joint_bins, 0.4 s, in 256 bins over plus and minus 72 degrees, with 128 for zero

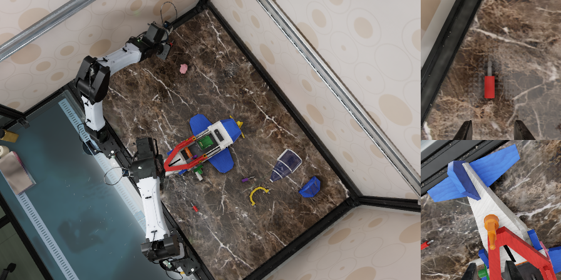R joints 68 105 101 -84 0 -83, 133 11 188, -1 2 -100, 51 86 1, 25. L joints 18 116 79 -23 -4 -4, 462 469 62, 44 22 -87, 40 -92 -3, 36. Camera 262 -157 1346, 9 12 -99, 81 -59 0

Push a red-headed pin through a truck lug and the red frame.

128 128 128 128 128 128 72 128 128 128 128 128 128 101
